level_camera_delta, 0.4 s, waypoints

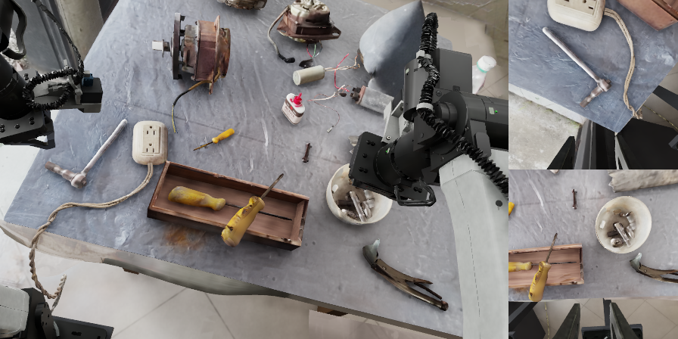R 254 476 254, 4 96 27, 96 3 -27, 28. L -239 552 332, 15 98 9, 33 3 -94, 38. Camera 717, 15 87 47, 99 -17 0

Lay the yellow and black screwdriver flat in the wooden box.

R402608540470543510499 L498568498496562516500
